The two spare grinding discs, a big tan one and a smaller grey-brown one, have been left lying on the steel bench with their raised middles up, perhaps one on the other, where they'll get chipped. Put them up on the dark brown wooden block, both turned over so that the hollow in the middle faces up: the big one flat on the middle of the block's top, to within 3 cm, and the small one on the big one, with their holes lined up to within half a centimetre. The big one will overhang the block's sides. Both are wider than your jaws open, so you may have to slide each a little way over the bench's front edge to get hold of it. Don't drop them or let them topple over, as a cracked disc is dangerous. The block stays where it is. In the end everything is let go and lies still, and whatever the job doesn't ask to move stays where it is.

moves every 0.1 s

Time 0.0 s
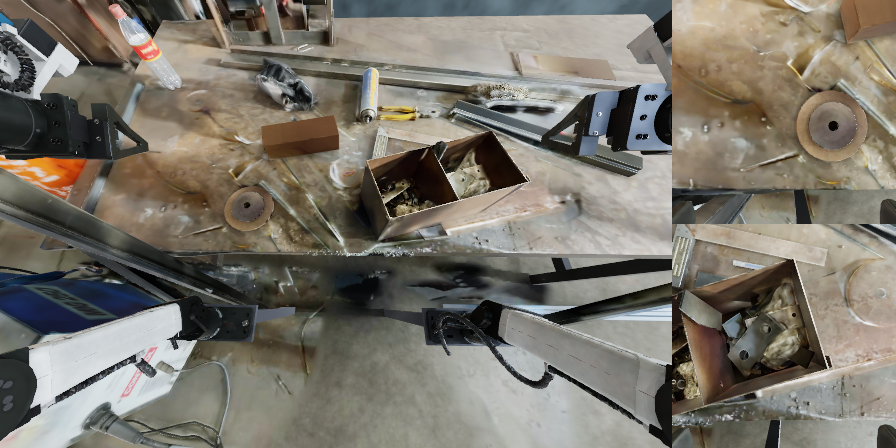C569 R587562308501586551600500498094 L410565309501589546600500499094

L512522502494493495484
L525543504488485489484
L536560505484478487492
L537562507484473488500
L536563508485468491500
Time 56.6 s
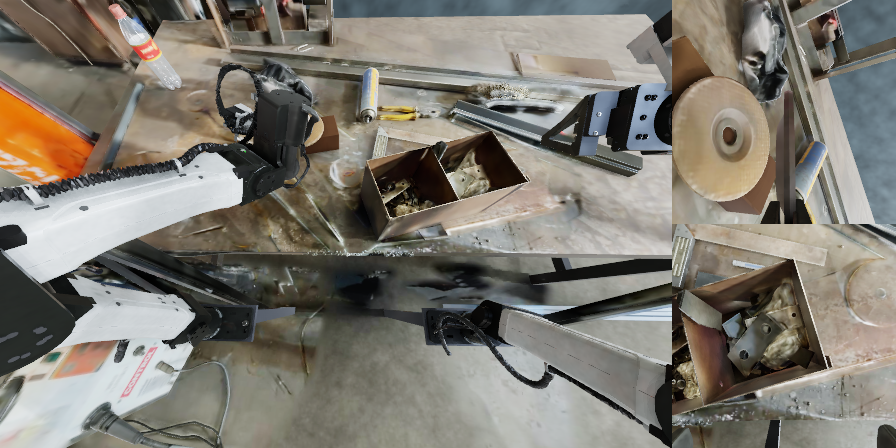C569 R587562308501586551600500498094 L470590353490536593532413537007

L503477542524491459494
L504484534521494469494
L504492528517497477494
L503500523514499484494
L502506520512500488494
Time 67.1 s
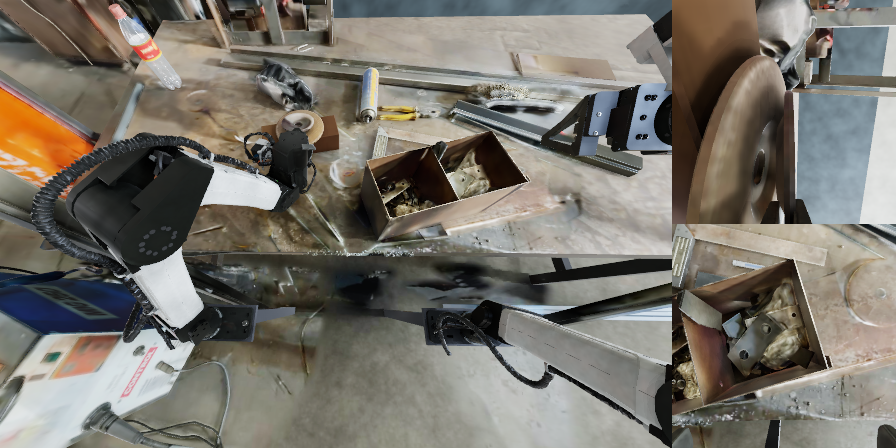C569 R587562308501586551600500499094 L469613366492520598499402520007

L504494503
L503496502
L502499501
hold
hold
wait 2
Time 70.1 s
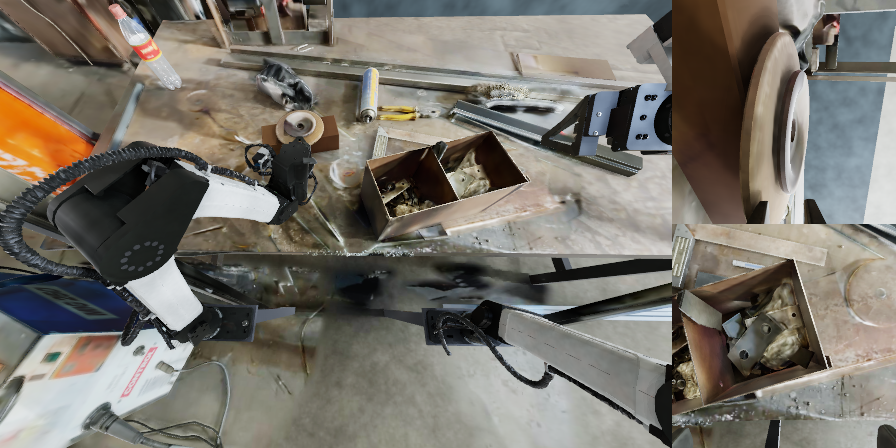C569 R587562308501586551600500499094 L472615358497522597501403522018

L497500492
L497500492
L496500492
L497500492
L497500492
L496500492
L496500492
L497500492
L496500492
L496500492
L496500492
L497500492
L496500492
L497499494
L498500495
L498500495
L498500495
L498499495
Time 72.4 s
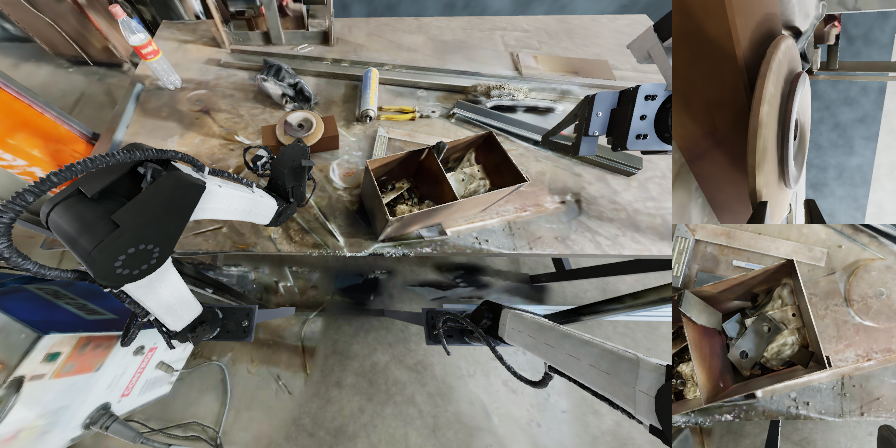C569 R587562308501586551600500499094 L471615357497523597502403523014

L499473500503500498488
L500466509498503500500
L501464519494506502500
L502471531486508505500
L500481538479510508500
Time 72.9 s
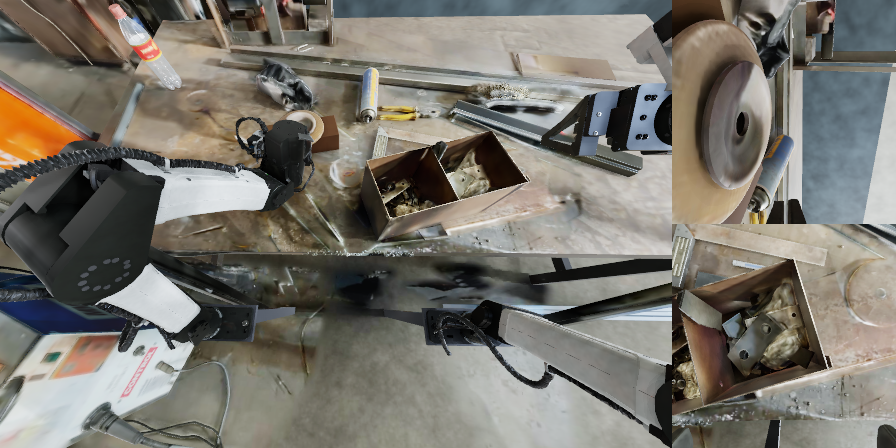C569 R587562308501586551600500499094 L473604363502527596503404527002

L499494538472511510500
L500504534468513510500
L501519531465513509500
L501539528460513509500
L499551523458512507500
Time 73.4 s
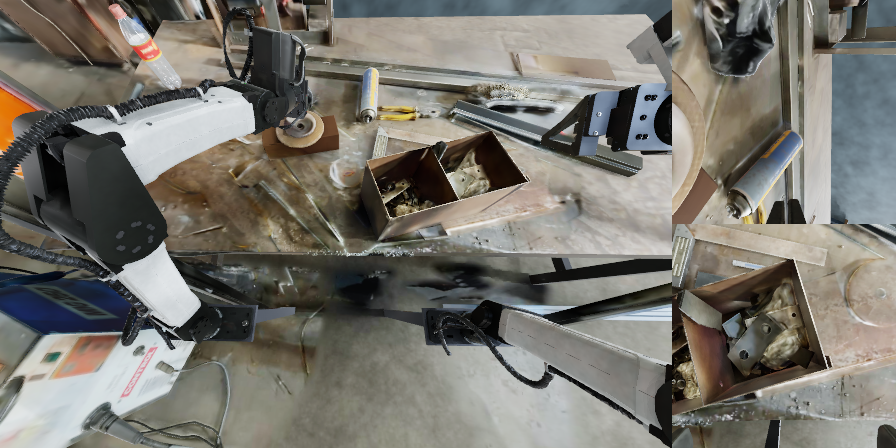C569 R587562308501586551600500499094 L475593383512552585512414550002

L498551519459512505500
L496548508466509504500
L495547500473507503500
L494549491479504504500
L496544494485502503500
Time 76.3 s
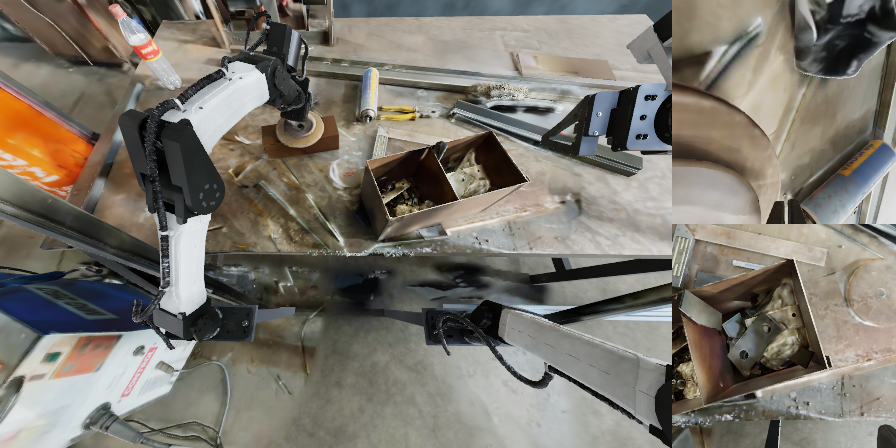C569 R587562308501586551600500499094 L474614389517579559520438576002

L500501502
L501498501
L501498501
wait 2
L501499501501500500517
L501498501501500500517
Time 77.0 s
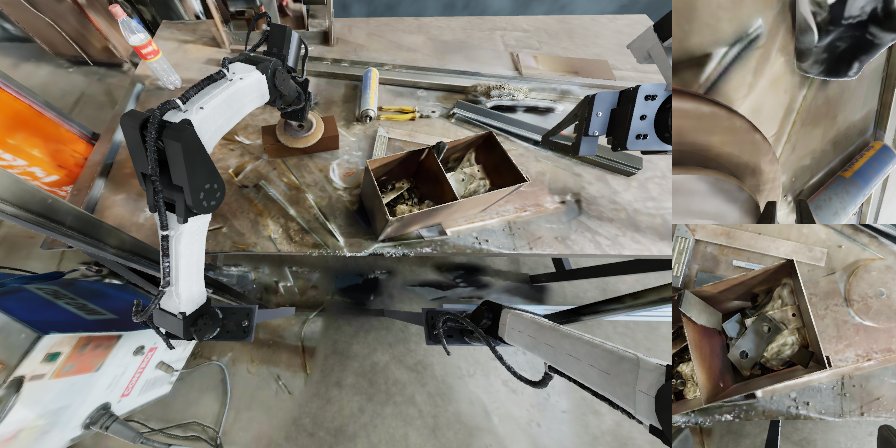C569 R587562308501586551600500499094 L474615389517579559520438576010

L501499501500500500509
hold
hold
hold
hold
hold
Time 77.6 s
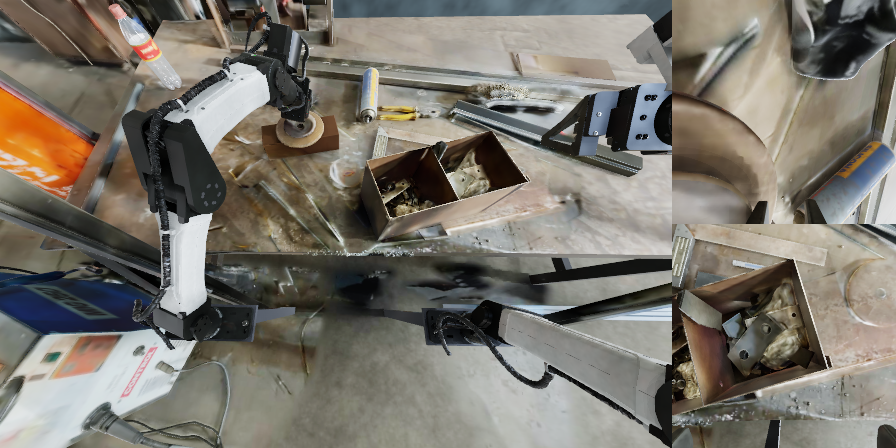C569 R587562308501586551600500499094 L474615390517578560520438575018

L500499498
L500498498
L499499497
L500500497
L499501497
L499501497
L499501497
L499500497
L499501497
L499500497
L500500497
L499500497
L499500497
L500500497
L500500497
L499500497
L500500497
L500500497
L499500497
L500500497
L500500497
L500500497
L499500497
L499500497499500500510
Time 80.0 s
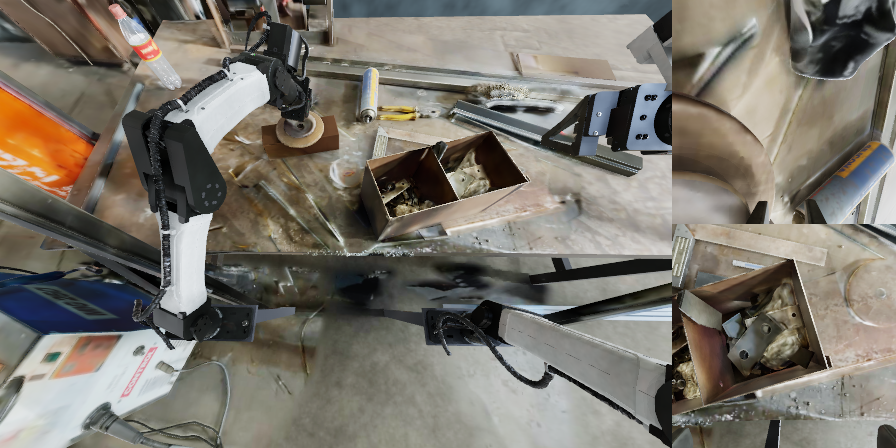C569 R587562308501586551600500499094 L474615390517578560520437575021

L500500497500500500510
L500500497499500501505
L499500497
L500500497
L500500497
L500500497
L500500497
L500500497
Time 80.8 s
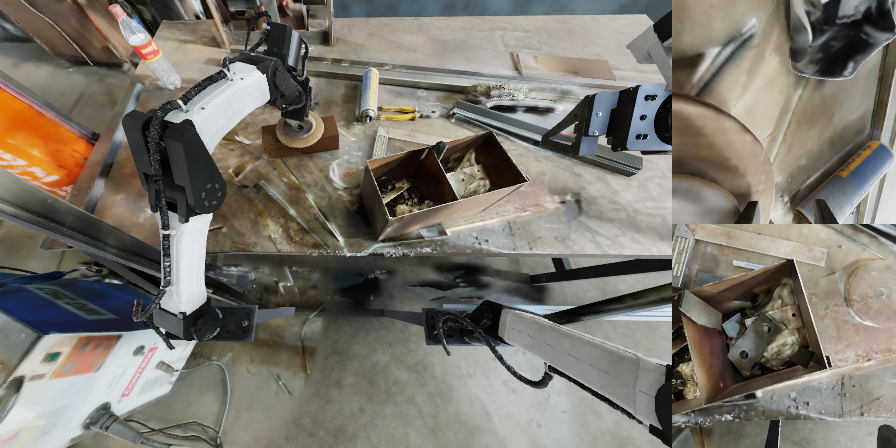C569 R587562308501586551600500499094 L474615390517578560520437575028

L500500497
L500500498
hold
hold
hold
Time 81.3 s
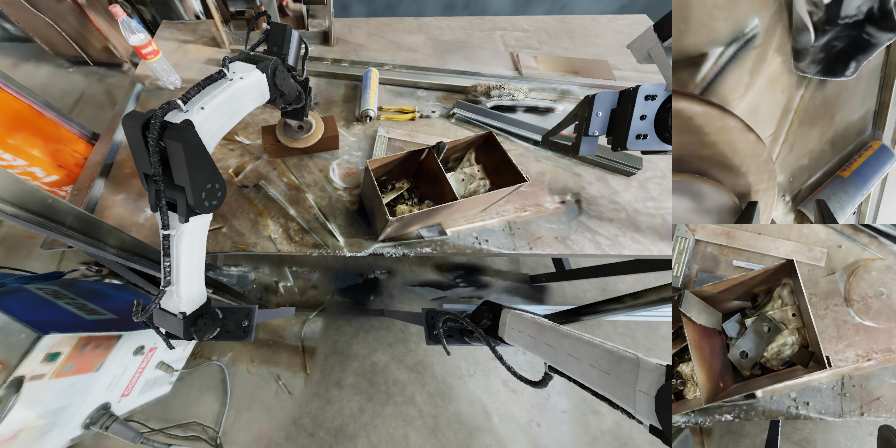C569 R587562308501586551600500499094 L474615390517578560520438576028

hold
L500500499500500500487
L500500499500500500487
L500500500501500500492
hold
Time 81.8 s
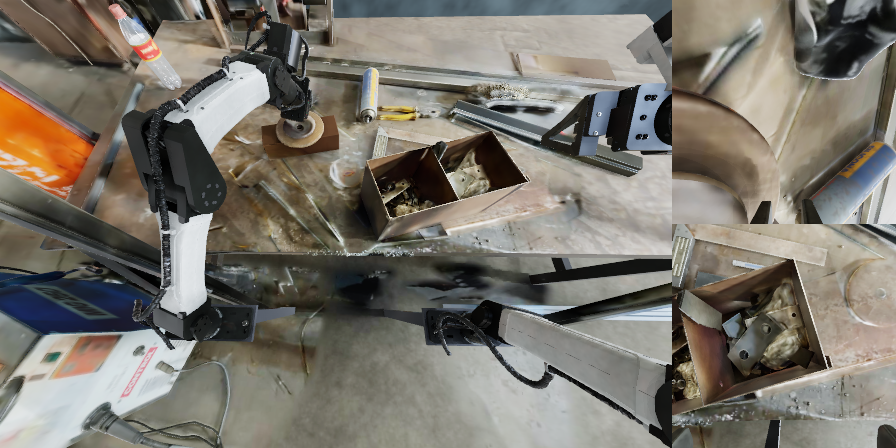C569 R587562308501586551600500499094 L474615389517579559520439576015

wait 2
L500492502503500499500
L501483503504500498500
L500466500507500497500
L499450496509500496500
L491442481509500496500
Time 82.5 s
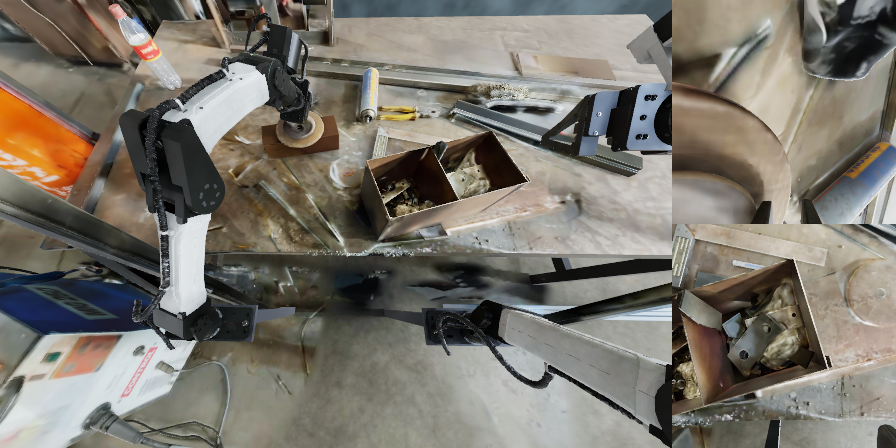C569 R587562308501586551600500499094 L473615387516580558521440577015

L484435468509500496500
L476436455508500497500
L471440453508500497500
L467449450507500497500
L466457449506500498500
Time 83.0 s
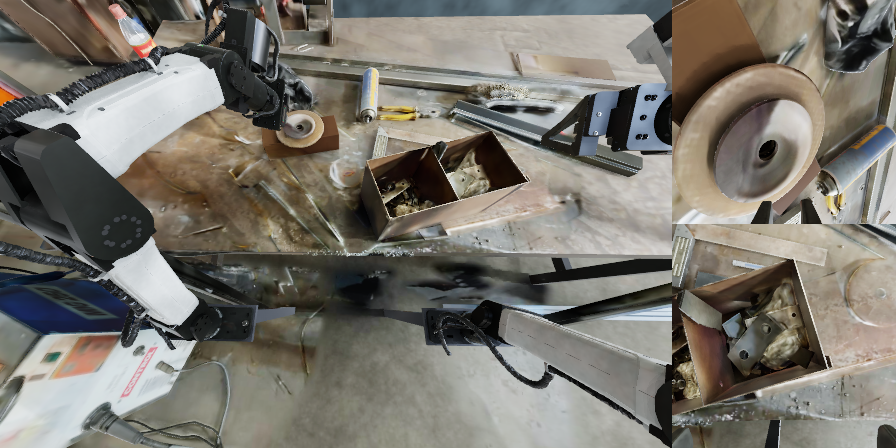C569 R587562308501586551600500499094 L462601366516581557521441578015

L467462448505500498500
L469463446504500498500
L480470464504500498500
L489479480503500499500
L497490493
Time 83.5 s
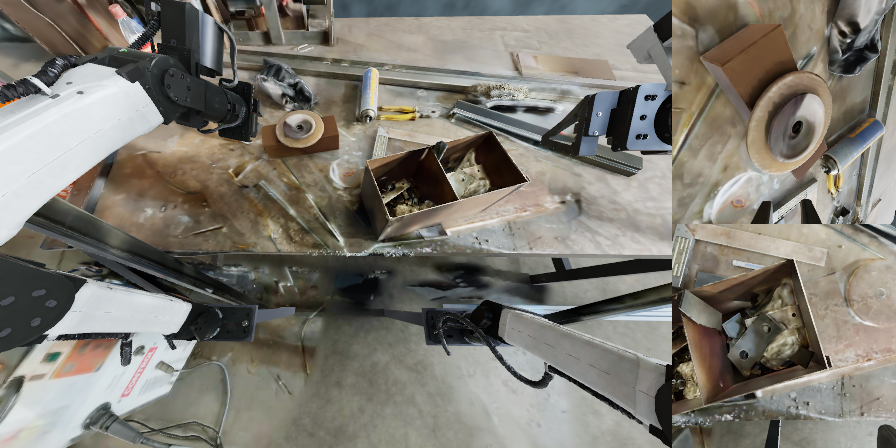C569 R587562308501586551600500499094 L453591351516578560520438576015

L498497495
L498497495
L498497495
L498497495
L498497495
L498497495
L498497495
L498496496
L499493497
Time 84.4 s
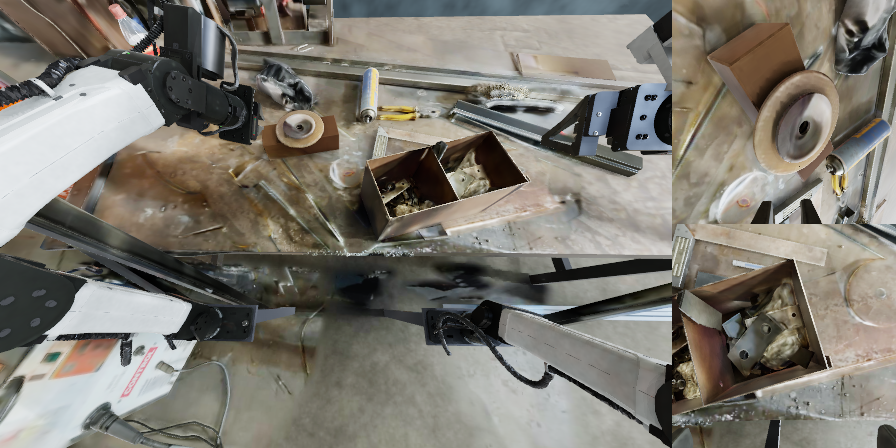C569 R587562308501586551600500499094 L453592350516579559521439577015

L499492498
L499492499
L499492499
L499492499
L499492499
L499492499
L499492499
L499492499
L499492499
L499493499
L499496500
hold
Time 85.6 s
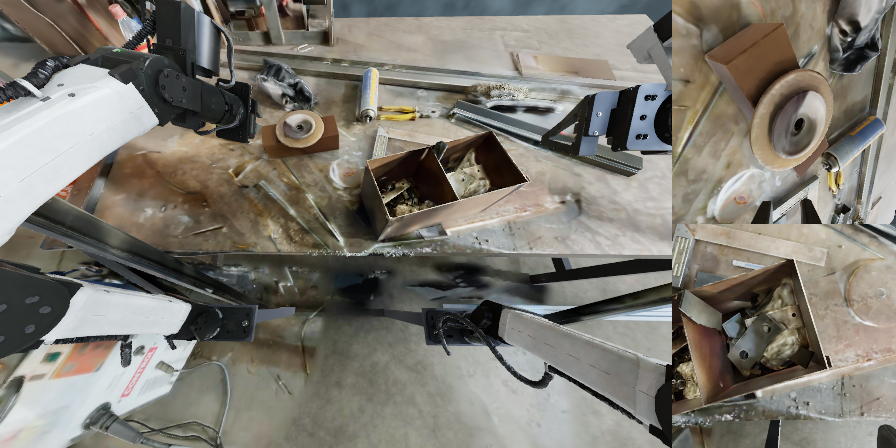C569 R587562308501586551600500499094 L453590350517578560520438576015

hold
hold
hold
hold
hold
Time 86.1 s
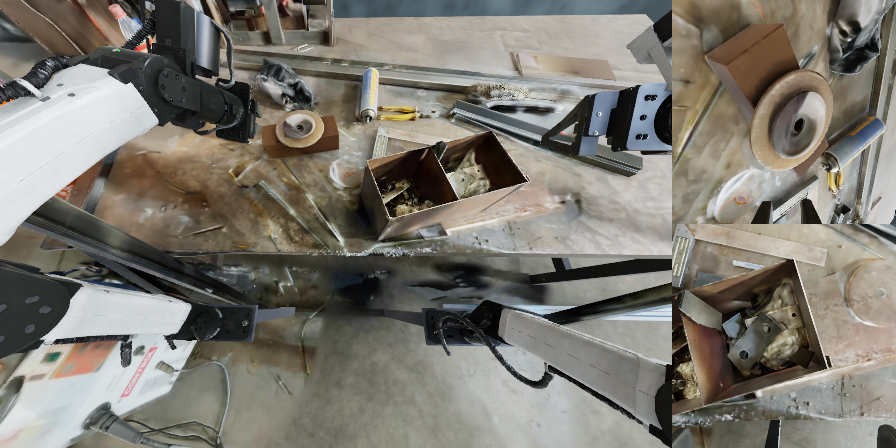C569 R587562308501586551600500499094 L453590350516578560520438576015

hold
hold
hold
hold
hold
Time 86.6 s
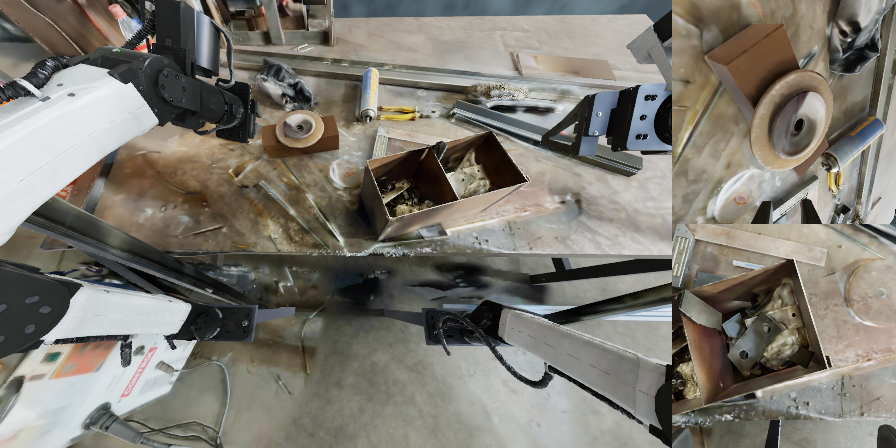C569 R587562308501586551600500499094 L453590350516578560520438576015

hold
hold
hold
hold
hold
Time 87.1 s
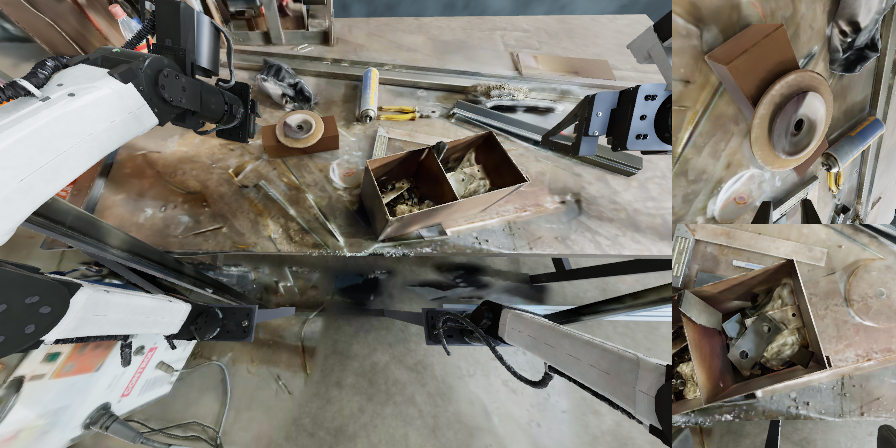C569 R587562308501586551600500499094 L453590350516578560520438576015

done
